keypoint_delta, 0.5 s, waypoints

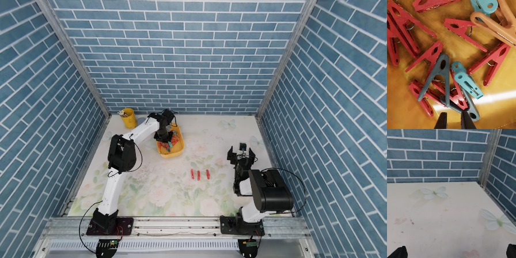R 275 751 485, 22 13 97, 97 -11 -20, 92. L -164 818 580, 2 99 16, 98 2 -21, 15. Camera 879, 1 77 64, 100 -1 0

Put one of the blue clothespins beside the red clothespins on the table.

R500500500 L498513505501501499501501499
